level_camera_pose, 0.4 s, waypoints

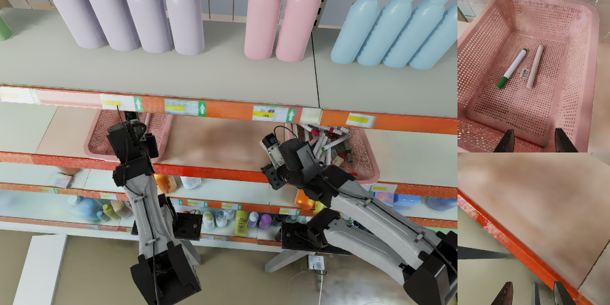R 133 729 351, -38 75 54, 82 0 58, 39. L -262 701 427, -20 62 76, 97 4 22, 39. Camera 844, 1 88 48, 100 -1 0
R533682338462575554582500558039 L435675357480562576597504522039

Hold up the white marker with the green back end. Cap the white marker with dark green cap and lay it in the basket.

R533682338462576554582500557039 L436675355478562576596500527039
